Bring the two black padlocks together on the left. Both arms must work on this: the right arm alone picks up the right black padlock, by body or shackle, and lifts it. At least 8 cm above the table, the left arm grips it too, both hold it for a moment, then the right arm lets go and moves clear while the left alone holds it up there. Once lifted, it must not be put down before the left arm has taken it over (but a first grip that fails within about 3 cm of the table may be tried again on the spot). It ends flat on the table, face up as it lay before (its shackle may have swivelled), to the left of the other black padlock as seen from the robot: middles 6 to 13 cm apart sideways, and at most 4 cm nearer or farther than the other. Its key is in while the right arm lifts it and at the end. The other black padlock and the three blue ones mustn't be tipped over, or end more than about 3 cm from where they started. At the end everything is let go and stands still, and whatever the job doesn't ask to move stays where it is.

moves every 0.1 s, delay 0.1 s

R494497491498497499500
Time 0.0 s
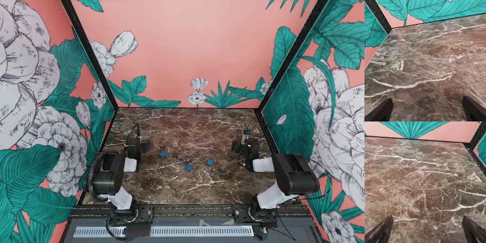C550 R592698376511547587599493491091 L433697377481547586598514514091

R487494482496493499500
R480490471493488498500
R473488465491483497500
R477496471491485497500
R476506468487483497491
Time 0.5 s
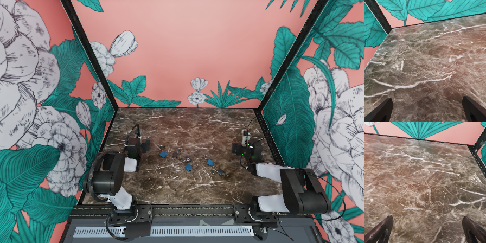C550 R587691369503549587600491502091 L433697377481547586598514514091

R475513464484481496491
R471510459483478496487
R470506459484476496492
R470507459483475496489
R470507460483475496492
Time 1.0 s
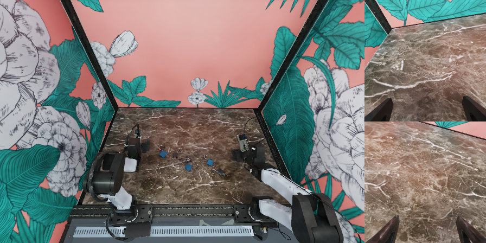C550 R578693357487564576596489525072 L433697377481547586598514514091

R470504461484475496488
R470503460485475496492
R470504459485475496489
R470505458485475496492
R472506458486477497493
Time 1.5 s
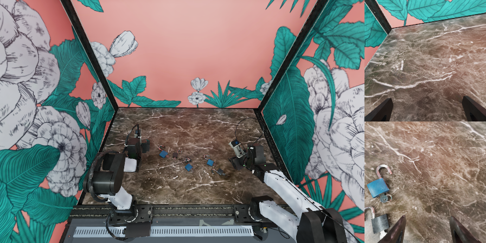C550 R566695344472577558584491553054 L433697377481547586598514514091

R475505461487480498500
R479504466489483498500
R485501475492487499500
R487500480494490500500
R489499483496492501500
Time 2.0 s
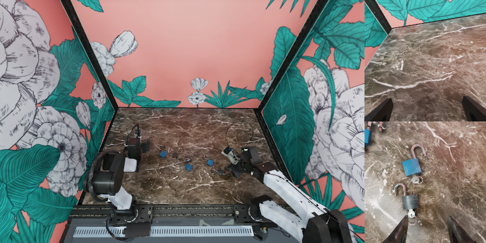C550 R559699334466584542573496568052 L433697377481547586598514514091

R488498484497492501500
R489498486497493501500
R490499486497494501500
R491500487496494501500
R492500487496495501500
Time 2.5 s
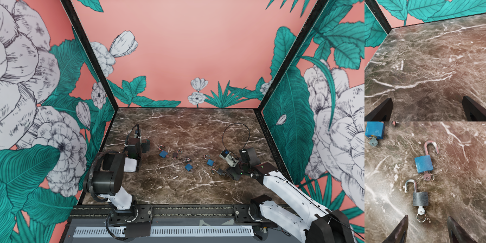C550 R556699330463585538569497573052 L433697377481547586598514514091

R492500487496495501500
R493500489497496501500
R495499492498497501500
R497498493
R497499494
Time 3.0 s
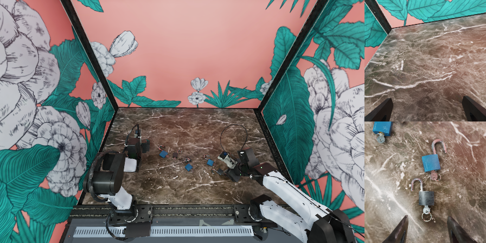C550 R554700328462586535566498575052 L433697377481547586598514514091

R497499494
R498499494
R498499495
R498499496
R498499498
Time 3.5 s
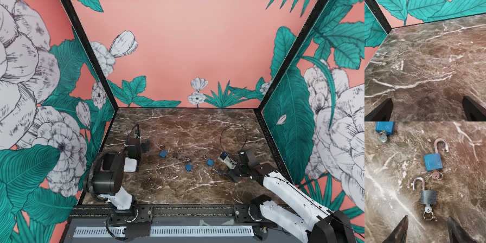C550 R554700327462586534565499576052 L433697377481547586598514514091

hold
hold
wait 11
R498508504
R497517508
R495525511
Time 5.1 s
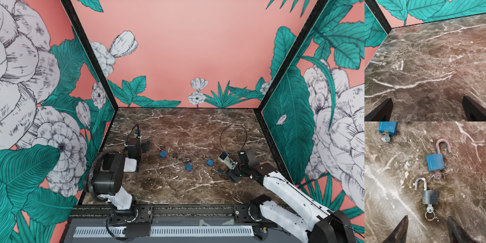C550 R553700328461586533565500576052 L433697377481547586598514514091

R495529510
R495527509
R496518508
R497515507
R498514505
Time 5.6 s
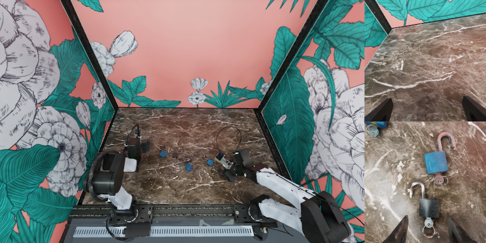C550 R551708331461586533564500576052 L433697377481547586598514514091

R498516503
R499516501
R500515501
R501515501
R501513500
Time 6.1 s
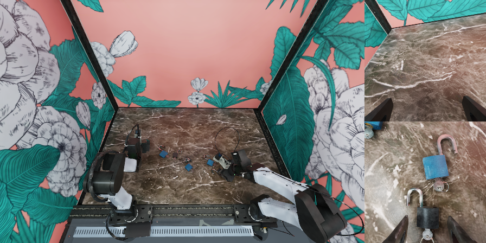C550 R550711332460585533564500577052 L433697377481547586598514514091

R501512499
R502511499
R503511498499502499491
R504511497499502499491
R504510496499502499495
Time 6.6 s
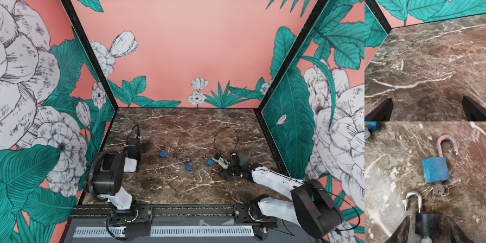C550 R549712333460585534564500577043 L433697377481547586598514514091

R504509495
R504509495
R504509495
R504507496499501498490
R503505499499501498490
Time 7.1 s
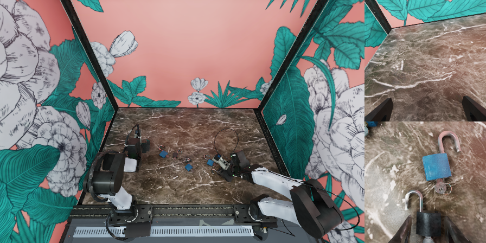C550 R550714332460585533565501576039 L433697377481547586598514514091

R502502501500501499495
hold
hold
hold
R501500499500500500467
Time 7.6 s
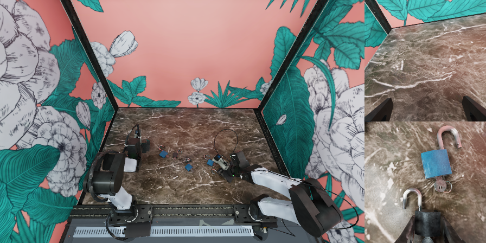C550 R550715332461586533565500576034 L433697377481547586598514514091

R501500500500500500467
R501500499500500500469
R501500500500500500469
R501500499500500500469
hold
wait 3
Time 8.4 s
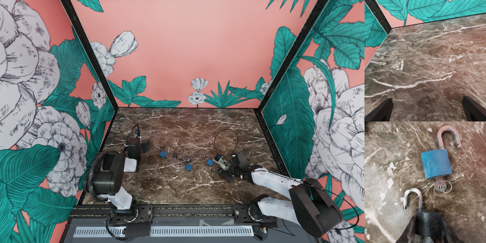C550 R550715332461586534565500576032 L433697377481547586598514514091

hold
R498492500 L508494496497498498500
R496483500 L515487492494497496500
R487471503497501501490 L524477489490494492491
R477460508495502503490 L528468489488491490491
R467458511490504507490 L526472487485489488486
R465464508484506509490 L521484480480487488490
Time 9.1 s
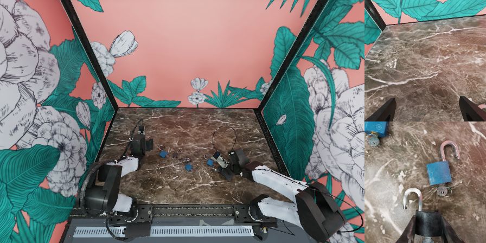C550 R545705334459586532565503576032 L443687375484555582599507514078

R473480502483506508490 L510498478481488492494
R470484498481506510490 L511497476480488492490
R465482498479506512490 L514492476480488491491
R457478502478507515490 L520483478481488489487
R454476505478508518490 L521481479480487488491
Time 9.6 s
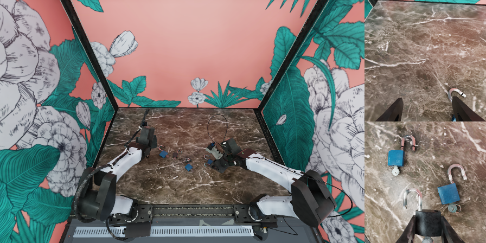C550 R535699337453587517570525567032 L451682371485573566597499524060

R455478503478508519490 L521490475477487489487
R455479501478508519490 L522495472475487488491
R454479501478508520490 L524496469475488488487
R452477503479508521490 L524494468475488487491
R450476506481509523490 L526492468475488487487
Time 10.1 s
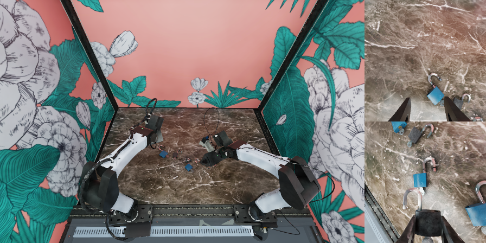C550 R522696339439579503571552547032 L461676368489588547592491537039

R448475509482509524490 L527491468475488487491
R446473510483509525490 L530491466475489488500
R444471512484509526490 L532490464474489488500
R445470513487508525490 L532491464476490489500
R449470513490506524490 L528493466478491491500
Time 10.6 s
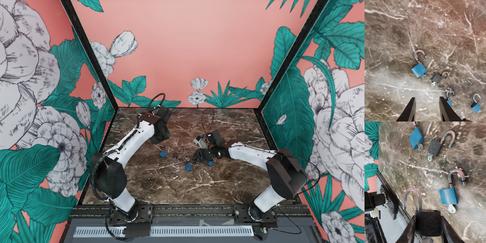C550 R507694341424565498563575523032 L473671362500597524586487550030

R454471513493505521490 L523495468481492493500
R462472512496503518490 L516496473484493495500
R467474511498502516490 L512498477488495497500
R471475510499501514490 L508500481491496499500
R473477509500500512490 L507500484492497500500
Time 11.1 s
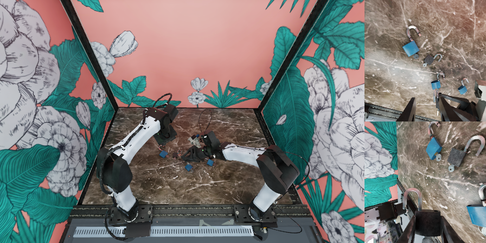C550 R497692344415553499553584510032 L480670356506599512582488556030

R475478507501499511490 L506500487493498500500
R476478507502498511490 L506500488494498500500
R477479507502498511490 L505500488495499500500
R477479507502498510490 L505500488495499500500
R479480506503498510490 L504500489495499501500
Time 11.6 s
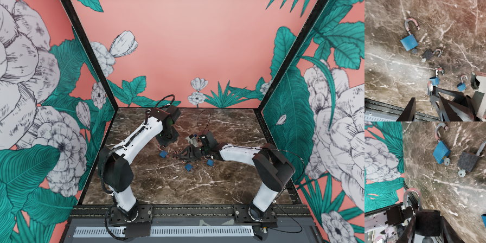C550 R493691345413549500549587505032 L482670355507599510581488558030

R482480505503498509490 L502500490495499501500
R485481505504498508490 L501499491495499501500
R487482504504497507490 L500499492496499501500
R488484504504497507490 L499499492496499501500
R488484503504497506490 L499499492496499501500
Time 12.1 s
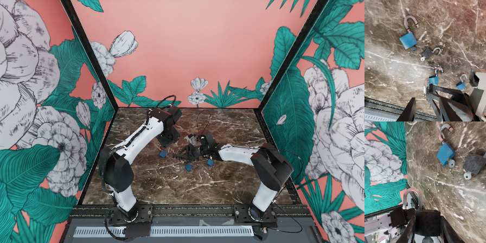C550 R491690345412547500547588505032 L483670355507599509581489558030

R489485503504497506490 L499499492496500501500
R493489502503498504490 L500499493496500501500
R497495501502499502490 L500499494
L500500496
L499500498
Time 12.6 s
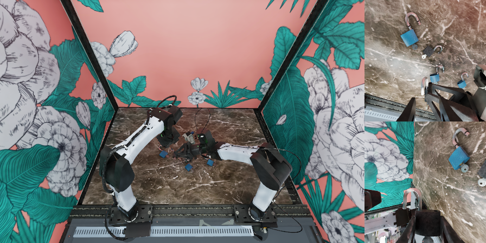C550 R488686346409542500542590509032 L483670353507600507581491559030

hold
hold
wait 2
L501510501
L502518501
L502521500
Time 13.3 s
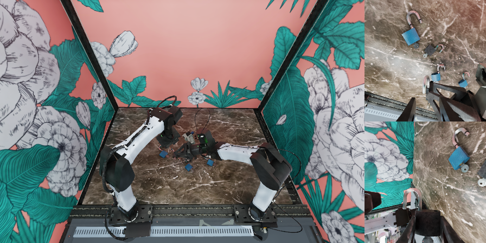C550 R488686346409542500542590509032 L483671353506600506580491559030

L502522500
L503519502
L503518502
L503517502
L502513501
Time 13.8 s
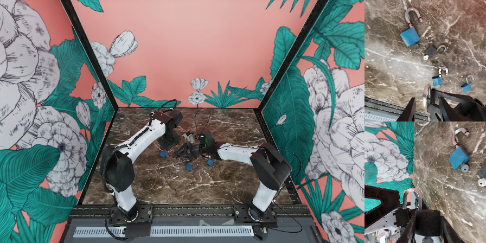C550 R488686346409542500542590509032 L484677353506600505581492559030

L502514501
L501514500
L501515500
L501514500
L501513500
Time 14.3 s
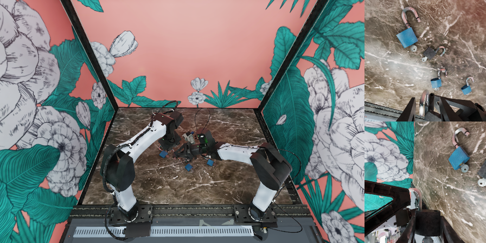C550 R488686346409542500542590509032 L484679354507600506580491559030

L501511499500500501491
L500510498500500501491
L499509498500500501495
L499508499
L499507499
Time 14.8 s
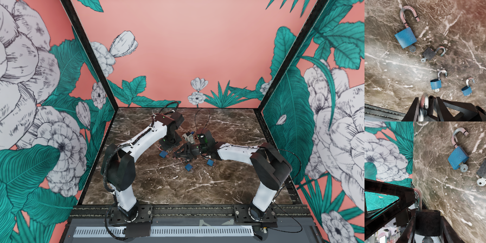C550 R488686346409542500542590509032 L485680354507600506580491559022

L499507499
L499505499500500501492
L499502500500500500492
L499501500500500500495
hold
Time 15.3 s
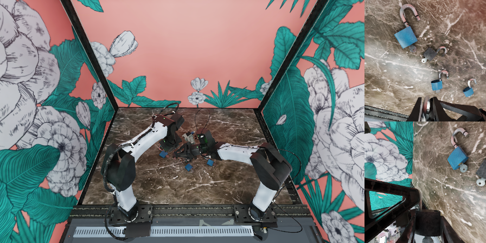C550 R489686346409543500542590509032 L485682353507600506581491559014

hold
hold
L499499500500500500495
L499499500500500500495
hold
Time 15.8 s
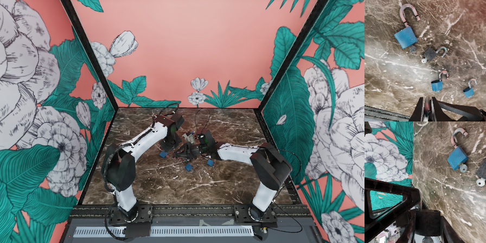C550 R489686346410543500542590509032 L485682353507600506581491559007

hold
hold
hold
L499499500500500500493
L499499500500500500493
hold
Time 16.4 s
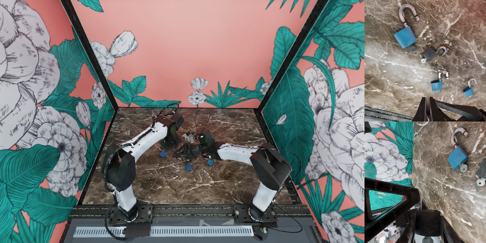C550 R489686346410543500542590509032 L485682353507600506581491558005

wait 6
R500499500500500500515
R500499500500500500515
R501499500500500500514
R502499500
R509495499
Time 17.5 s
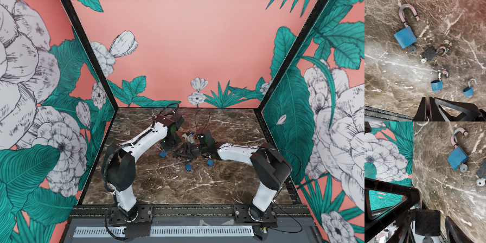C550 R489686346410543500542590509046 L485682353507600506581491558005

R517492499
R529486496
R538480495
R542481488
R542485480
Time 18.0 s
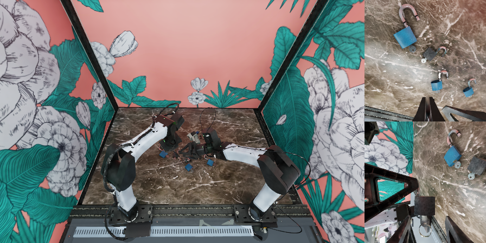C550 R498682346409542502542590510046 L485682353507600506581491558005

R534493477498497499500
R530497475497497499500 L492501501501503500496
R527500475497497499500 L484502502502505501497
R519502480497498499500 L475510503503511501496
R511500487 L470516506505516501496
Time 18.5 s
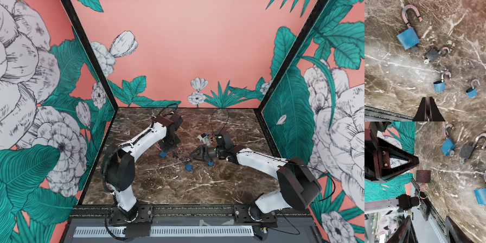C550 R510680338409541501541591510046 L481684353505600505582493556005

R504500493 L472523508507521501496
R503501495 L476527510509524501496
R503500495 L481531513510527500497
R503500496 L483532515512528500496
R503499496 L486532518512526499496
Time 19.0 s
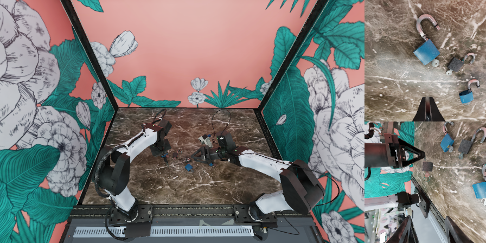C550 R510680336409542500541591510046 L470697352504600507593494536004

R502499498 L488531519512523499497
L493524521510517498496
L496520520508512497497
L496516519506508497497
L493518517503505498497
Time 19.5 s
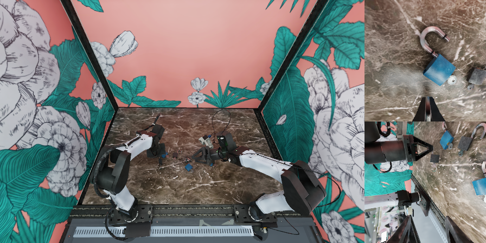C550 R511680336409542499542591509046 L465705356506599515598492519004

L490518512501504498497
L491517508501504498497
L495513504500504498497
L497513502500504498497
L498512502500503498497
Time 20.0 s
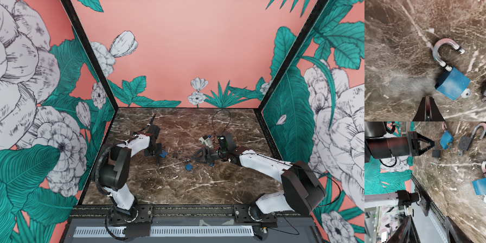C550 R511680336409542499542591509046 L460708359505599516598492517004

L497514501500502498497
L497515501499502498496
L497516500499502498497
L499514500499503498497
L500513500499503498497
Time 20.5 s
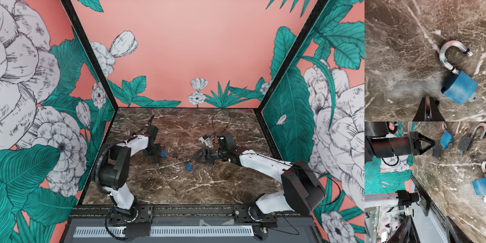C550 R511680336409542499542591509046 L458711359505599516598492517004

L501512500499502498497
L502511500499502497497
L502511500499502497497
L503510500499502498497
L503509500
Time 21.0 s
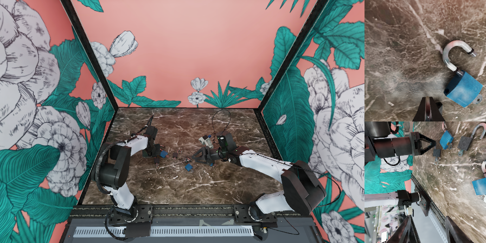C550 R511680336409542499542591509046 L457711359506598516598492517004

L503509500
L503509500
L502508499
L502505499
L501502499
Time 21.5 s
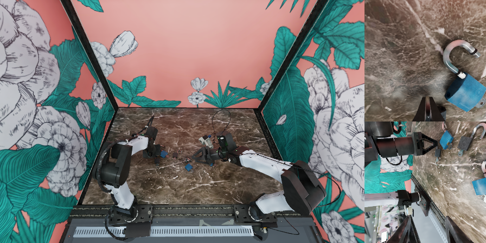C550 R511680336409542499542591509046 L458713359507599516598491515004

hold
hold
hold
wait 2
L500500500500500500520
L500500500500500500520
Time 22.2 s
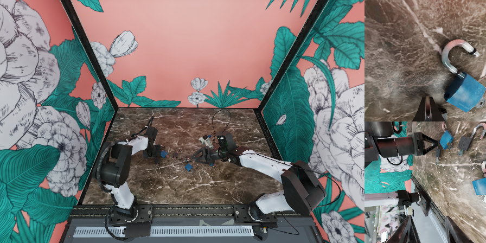C550 R511680336409542499542591509046 L458713359508598516598490515008

L500499500500500500515
L499497500
L499490499
L498483497
L497472496
L497460496
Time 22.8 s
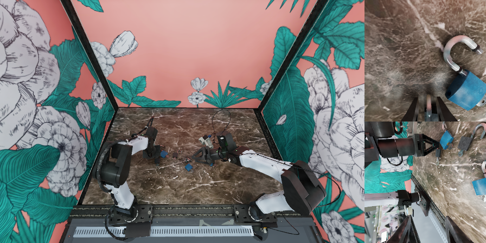C550 R511680336409542499542591509046 L458713357507599513598491515023

L497450500503500500500
L498445502504500499500
L499458501
L499473498
L499484497
